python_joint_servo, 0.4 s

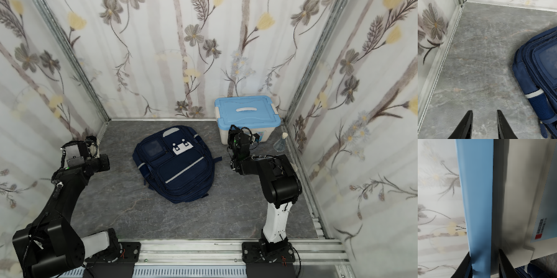R joints 16 109 53 50 11 91, 517 -190 167, 99 9 -12, -12 -1 -99, 29. L joints 19 69 48 -25 6 5, 327 401 162, 69 13 -72, 19 -98 1, 30. Camera -134 -64 880, 63 -1 -77, 0 -100 1
right.servo_j([0.272, 1.908, 0.918, 0.868, 0.186, 1.585])
right.gripper.move(0.029)
left.servo_j([0.335, 1.200, 0.835, -0.436, 0.108, 0.092])
left.gripper.move(0.030)

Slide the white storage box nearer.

right.servo_j([0.272, 1.911, 0.924, 0.877, 0.176, 1.583])
right.gripper.move(0.008)
